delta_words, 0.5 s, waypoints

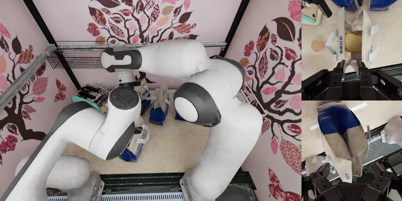R -117 584 421, 11 75 -66, 92 -34 -22, 85. L -115 545 288, -16 96 24, 96 21 -21, 24. Camera 881, -1 76 65, 100 1 0

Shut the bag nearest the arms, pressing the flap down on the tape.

R right 27 down 32 near 7 tipaway 1 ccw 1 tipleft 2 close 1 L left 7 down 11 away 13 cw 1 close 1
